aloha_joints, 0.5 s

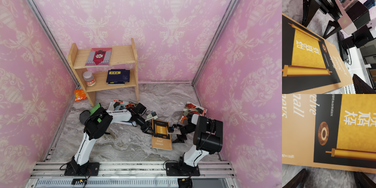R joints -18 96 43 -53 -33 -118, 203 -279 14, -5 59 -80, 100 8 -1, 77. L joints -45 129 84 -17 66 4, 216 -140 63, -52 -77 -36, -63 6 77, 86. Camera -123 -57 885, 64 0 -77, 0 -100 0
[-0.792, 2.258, 1.474, -0.304, 1.150, 0.074, 0.94, -0.323, 1.681, 0.759, -0.930, -0.584, -2.057, 0.84]

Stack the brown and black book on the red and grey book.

[-0.802, 2.234, 1.496, -0.078, 1.044, -0.695, 0.73, -0.303, 1.709, 0.727, -0.902, -0.564, -2.058, 0.84]
